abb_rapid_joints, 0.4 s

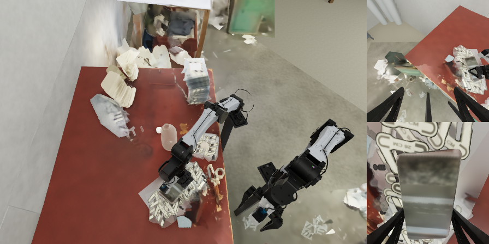R joints 31 147 135 -66 -7 2, 459 66 35, 13 21 -97, 50 -86 -12, 86. L joints 20 63 72 -56 0 0, 279 333 278, 65 24 -72, 34 -94 -1, 94. Camera 535 353 1079, -18 -49 -85, -94 35 0
T_ROB_R: MoveAbsJ [30.8,146.6,134.8,-65.7,-6.7,1.7], vmax, fine, tool0;
T_ROB_R: g_MoveTo 85.7;
T_ROB_L: MoveAbsJ [20.5,62.6,72.5,-56.3,0.3,0.2], vmax, fine, tool0;
T_ROB_L: g_MoveTo 94.1;

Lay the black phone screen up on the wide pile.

T_ROB_R: MoveAbsJ [30.8,147.9,136.2,-63.3,-6.8,0.7], vmax, fine, tool0;
T_ROB_R: g_MoveTo 94.6;
T_ROB_L: g_MoveTo 94.4;
